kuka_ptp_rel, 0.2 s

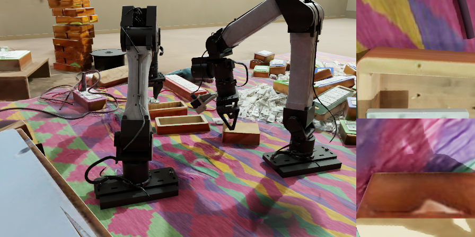R joints 37 94 60 -67 5 -28, 192 -107 65, -11 -19 -98, 90 -43 -2, 94. L joints -16 130 112 -65 -2 -20, 455 102 72, 14 0 -99, 5 -100 1, 36. Camera -664 317 462, 89 -26 -38, -28 -96 0

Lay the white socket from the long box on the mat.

R: PTP_REL {A1 -0.02, A2 -0.06, A3 -0.32, A4 0.61, A5 -0.18, A6 -0.21}
R: GRIP(94.6)
L: PTP_REL {A1 4.33, A2 -3.13, A3 -6.67, A4 4.30, A5 -1.07, A6 -8.72}
L: GRIP(12.0)
